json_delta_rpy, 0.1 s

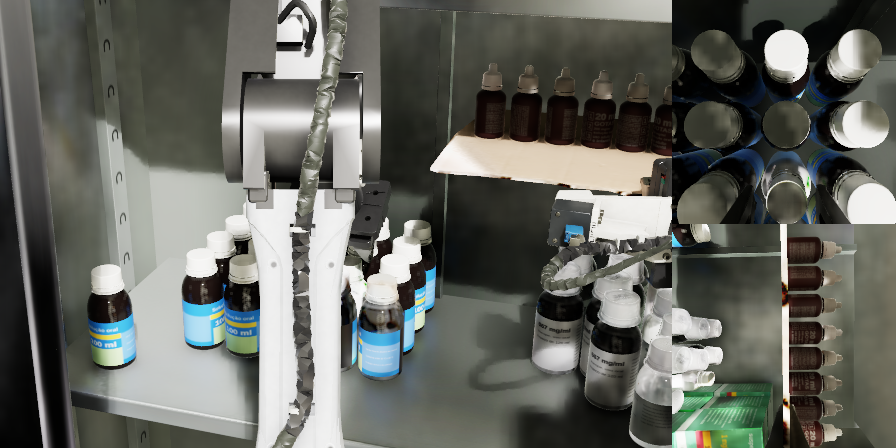R 386 -51 248, 92 40 0, 1 -1 100, 1. L 481 242 111, 55 0 -83, -1 -100 0, 40. Camera -403 -21 526, 88 28 -39, 30 -95 0

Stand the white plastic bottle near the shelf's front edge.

{"right": {"grip": 0.00}}
